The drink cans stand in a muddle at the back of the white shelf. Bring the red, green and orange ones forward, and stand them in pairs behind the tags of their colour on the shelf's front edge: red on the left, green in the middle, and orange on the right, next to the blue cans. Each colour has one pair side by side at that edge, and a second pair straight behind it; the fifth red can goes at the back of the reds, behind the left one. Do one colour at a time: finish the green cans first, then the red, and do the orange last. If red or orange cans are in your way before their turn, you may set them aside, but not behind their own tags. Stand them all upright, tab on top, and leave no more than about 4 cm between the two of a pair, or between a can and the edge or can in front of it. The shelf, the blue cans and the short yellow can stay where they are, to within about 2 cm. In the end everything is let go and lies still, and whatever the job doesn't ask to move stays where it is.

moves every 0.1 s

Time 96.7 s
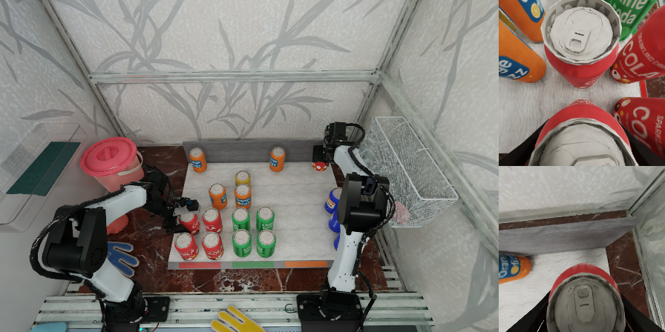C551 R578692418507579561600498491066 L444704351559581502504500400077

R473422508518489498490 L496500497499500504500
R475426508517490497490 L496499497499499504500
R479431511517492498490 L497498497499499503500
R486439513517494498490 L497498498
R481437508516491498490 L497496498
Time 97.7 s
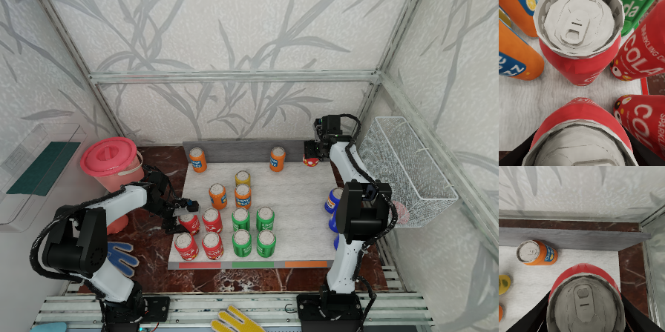C551 R564679414497577563600499507066 L443705350557582502504500400077

R469431501517487499490 L499481500
R468429501517487500490 L499478502
R464425499518486500490 L500466503
R471431501517488500490 L500469503
R462427496517485501490 L500458502503499499500
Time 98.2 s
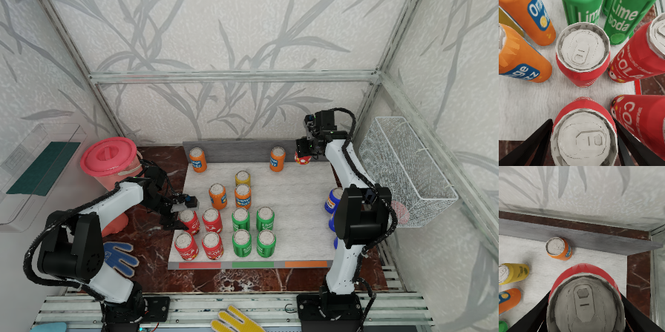C551 R554672411489577563598499519066 L443697351557582504504502400077

R471433499517488501490 L500470498501499500507
R469436498517488501490 L500463496500499499507
R467439497517487501490 L499457496500498499500
R466441497517487501490 L499455496
R460445494517484502490 L495457493501492499500
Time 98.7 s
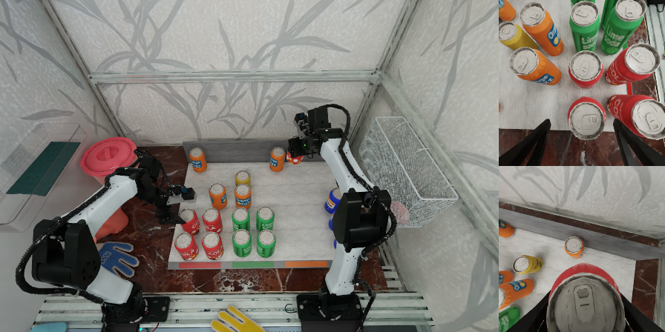C551 R545668407482576562595499530066 L443685352557582506504505400083

R455448492517482503490 L490462489500486498500
R451453490517481503490 L485472487499480498500
R448461488515480503490 L481480488498477499500
R448467488514480504490 L480490489496475499500
R448468490514480504490 L479495491496474500500
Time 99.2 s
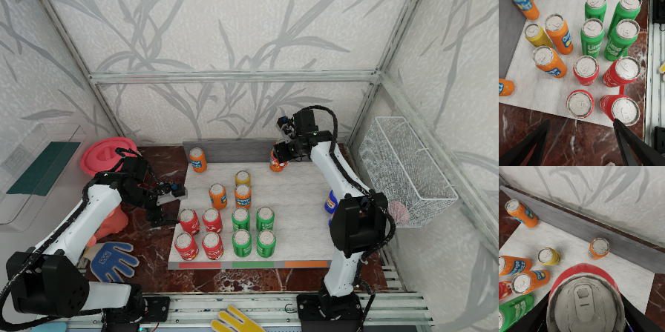C551 R529668401469576557588500547066 L438676347556581518524505403083

R450466490515480505490 L479496494497474500500
R449463491516480506490 L478494496499474500500
R448461491516479506490 L478493497499473500500
R447460490516479507490 L478493497499473500500
R447461490516479507490 L478494497499473500500
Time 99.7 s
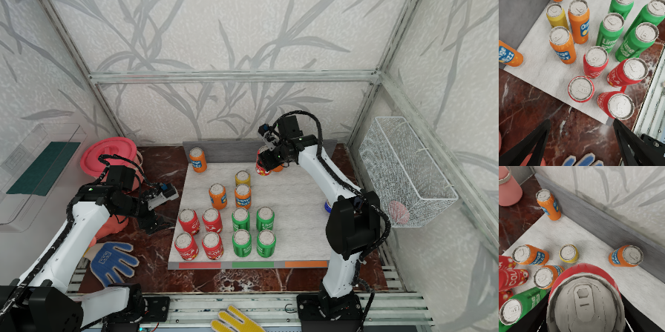C551 R514670395459576550578501562066 L432675343550581530548503412083

R447463490515479508490 L477494497499473500500
R446463490515479509490 L477495497499473500500
R446464491514479509490 L477494497500473500500
R445465492514479509490 L477494496500473500500
R443466493514478510490 L476494497500473500500
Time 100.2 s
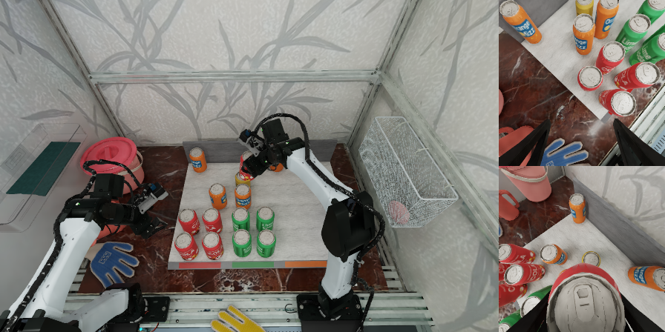C551 R497670387446574541562502578066 L425673340538582543573502432083

R442466494514478510490 L475494497500473500500
R442464494514478511490 L475495496499473500500
R442463494514478512490 L475496495499473500500
R442462493513478512490 L475496493499472500500
R442462491512478512490 L475496492498472500500
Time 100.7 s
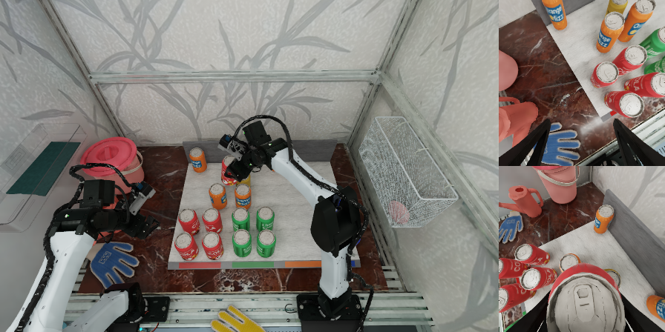C551 R480670383436571530544502590066 L418672338524583551589502455083

R442463490512478512490 L475496492498472500500
R443466486510478512490 L474496493498472500500
R444468484509477512490 L474496493498472500500
R445471483508477511490 L474495493499472500500
R447472483507478511490 L475494493499473500500
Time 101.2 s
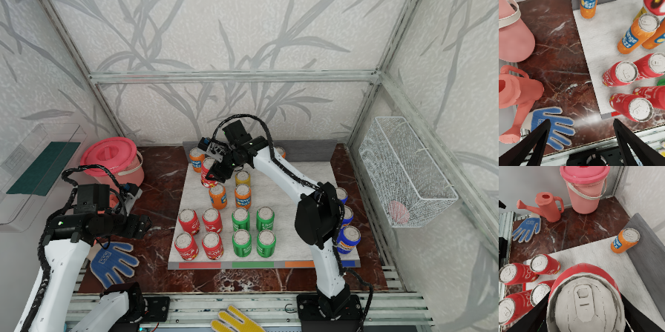C551 R464669380429568519527501596066 L411672335511585552598500479083

R460472486507482510490 L480494495500478500500
R465473486506484510490 L481493496501480500500
R469474486505485510490 L482492497502482501500
R468474488506486510490 L482491497502483501500
R469475487506486510490 L484491497502485501500
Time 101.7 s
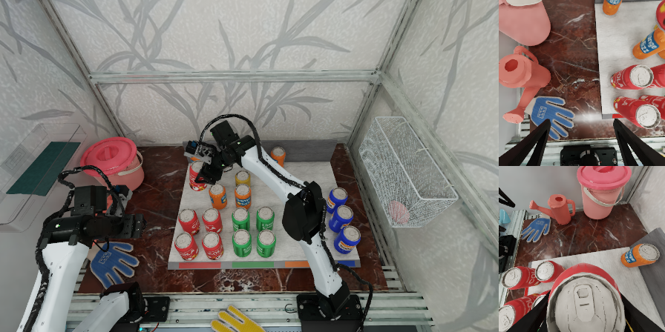C551 R453670377426567509513502599066 L406672332501586551600499500083

R475474488505488510490 L487491499502488501500
R479476489505489510490 L489490500503489502500
R482476491505491510490 L489489500503490502500
R482477492506491510490 L489489501503491502500
R480479492506491510490 L490488501504491502500
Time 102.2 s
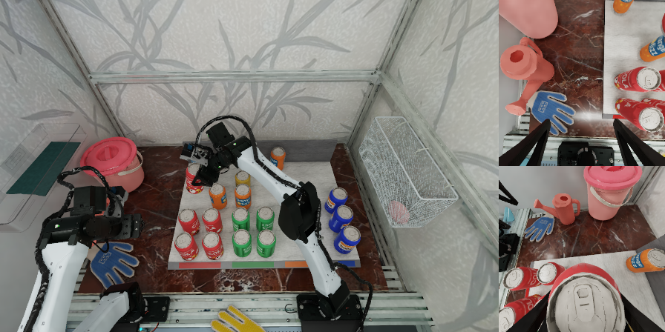C551 R451671375426567505509503600066 L405673331497587549600499508083

R479482492505490510490 L490488501504491502500
R478483492505490510490 L489488501504490502500
R480480493506491510490 L490488501504492502500
R482474494506492510490 L491488502504493502500
R483469495507493511490 L492487502504494502500
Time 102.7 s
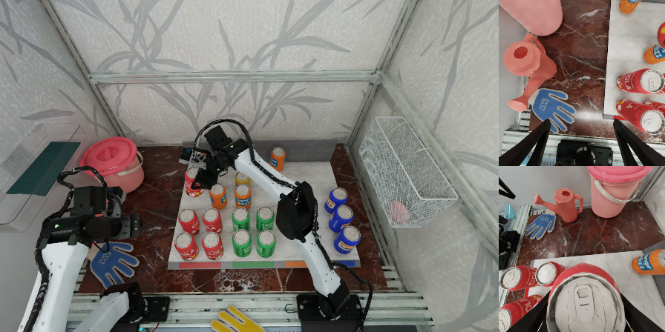C551 R449675374426568502507504600066 L404673331494587548599500512083

R484469495507493511490 L493487502504495502500
R484469495507493511490 L493488503504495502500
R484470495507493511490 L493489503504496501500
R485471495506494510490 L494491502504496501500
R488475497505495509490 L496494501503497501500
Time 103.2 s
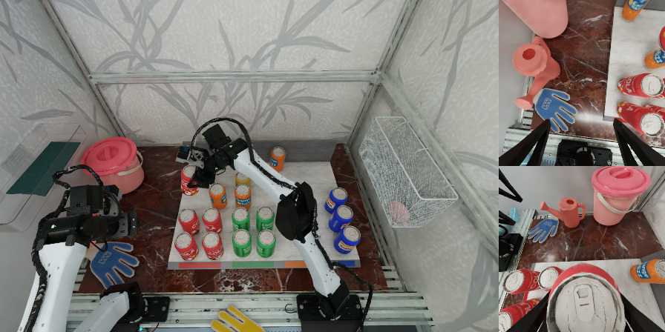C551 R446671373422563501502501600066 L402670331492586550599500516083

R494483498503497506490 L499496501
R499491500502499503490 L499498502
R502497501 L500499502
R503498501
R503499501 L501499502
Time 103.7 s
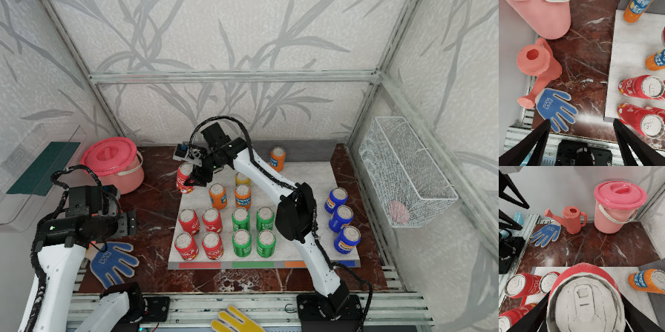C551 R444668373420560501500499600066 L402670331491586551598500518083

R503499500
R503499500
R503499500
R503498500
R502497500
R502496500
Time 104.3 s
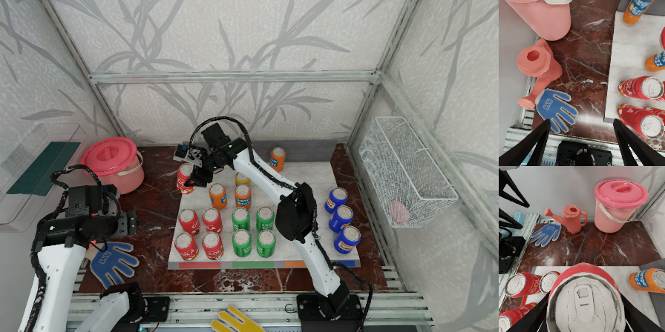C551 R444668373420560500500499600066 L402669331490585551598500518083

R502497500
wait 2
R500503501
R500503501
R500503501
R499509501499498497490
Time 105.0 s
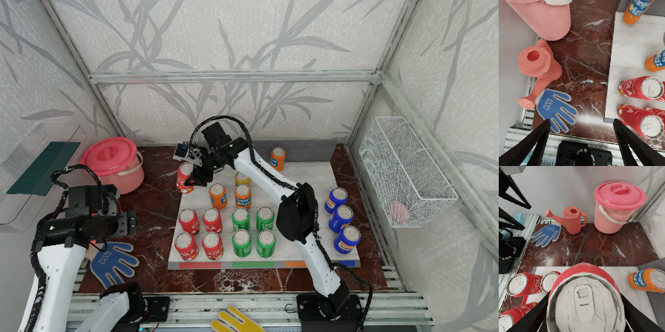C551 R445667372420560501500498600066 L402669331490585551598500518083

R497515501499496495490
R496522501499495495490
R495535502499494495490
R496555500496495492490
R495566500495496490490
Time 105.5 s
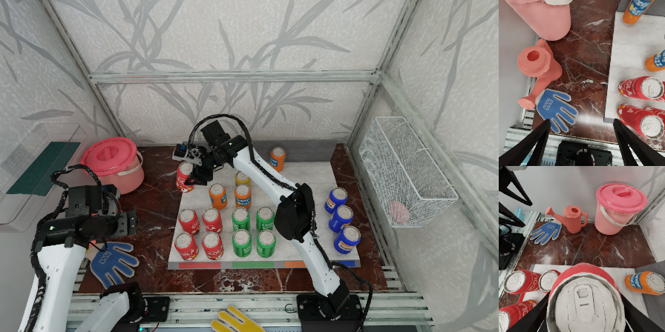C551 R445668373421561500496495600066 L402669331490585551598500518083

R493572501496497489490
R491572501497498489490
R490569500499498489490
R489566499499498490490
R488564500499498488490
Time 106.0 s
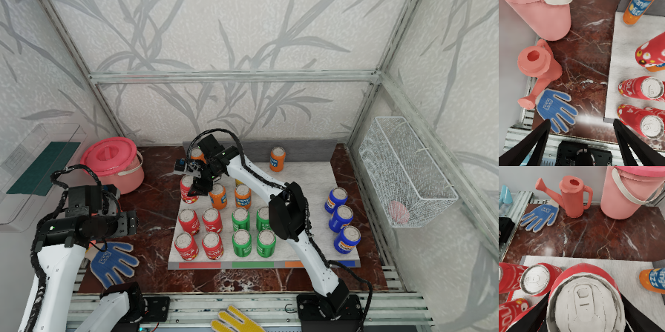C551 R443686372428569498494497600066 L402669331490585551598500518083

R489564500499499487490
R491560500499499486490
R494552498499499487490
R496539498499499490490
R498533498499499492490
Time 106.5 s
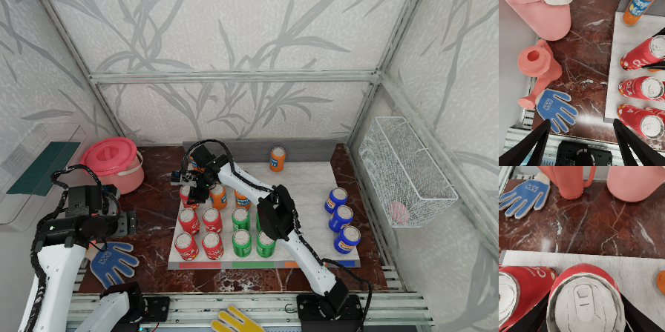C551 R440700373436577499494496600066 L402669331490585551598500518083

R502530496497499492490
R504530495497499492490
R505530494496499493514
R505529494495500493512
R504522494496500494509
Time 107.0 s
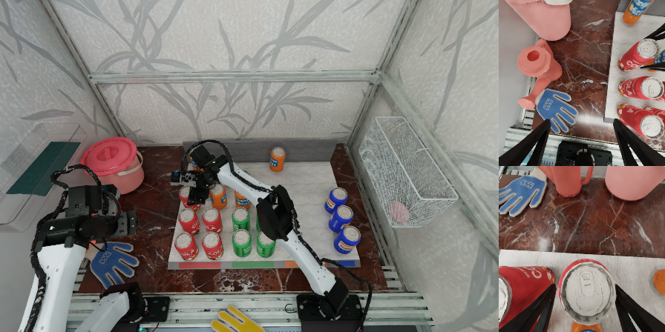C551 R440701374437577501494494600077 L402669331490585551598500518083

R505518492496499494500
R505505492496499497500
R505492492496499500500
R504476492496499506500
R504465492496499512500
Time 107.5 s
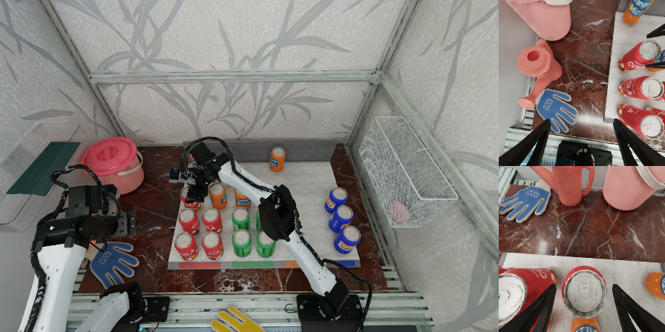C551 R439693373432573501493492599077 L402669331490585551598500518083

R508461493495501510507
R512461497494504507507
R522478503493511499505
R530494504491516491500
R538510505490520485500
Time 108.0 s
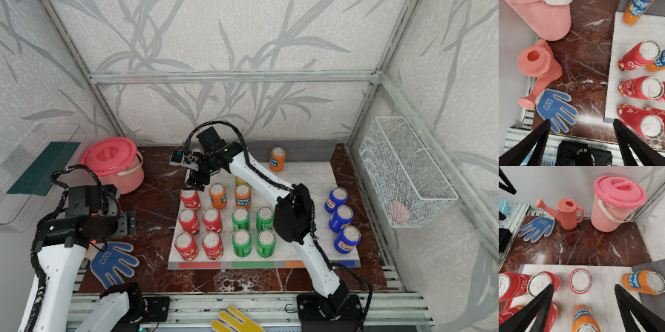C551 R443670374423563508501488599083 L402669331490585551598500518083

R543524507488523480500
R548534508486525477500
R550538510485526475500
R550542508485525476500
R546541506486523478500
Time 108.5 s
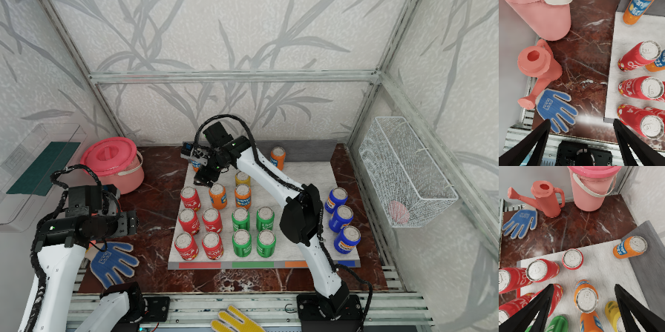C551 R456671378437575521525493597083 L402669331490585551598500518083

R540536504488519481500
R531537500489514484500
R524541498490509486500
R519543497490507488500
R516541497491505489500
